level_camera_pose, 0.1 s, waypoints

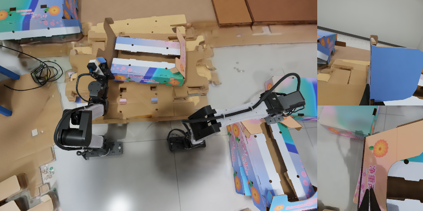R 534 761 261, 54 83 16, 23 4 -97, 0. L -253 772 537, 3 -15 99, 97 -25 -6, 3. Camera 1017, 3 93 36, 100 -3 0
R633690315554583516523504403000 L437693384503485599597475494003

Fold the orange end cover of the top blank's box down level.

R634696312554583513520502402000 L437693384501486599597475495000
